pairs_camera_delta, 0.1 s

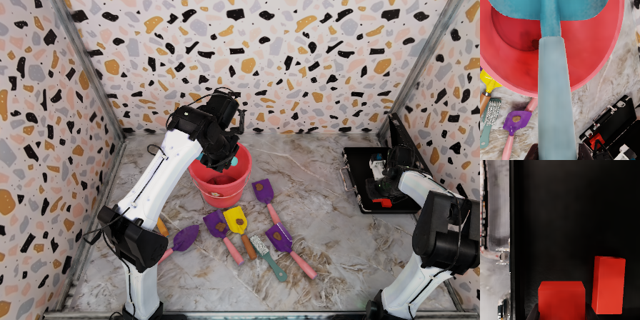R 477 112 963, 12 27 95, 99 -9 -10, 29. L -32 -1 765, 24 30 93, 45 -88 17, 24. Camera 876, 0 -65 -76

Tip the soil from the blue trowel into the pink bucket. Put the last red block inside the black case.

R: position x=+3 y=+8 z=+28 rotation rx=+0.7 ry=-0.6 rz=+0.2 grip=-29 | L: position x=+42 y=+1 z=+26 rotation rx=-5.1 ry=+4.8 rz=-7.0 grip=-10
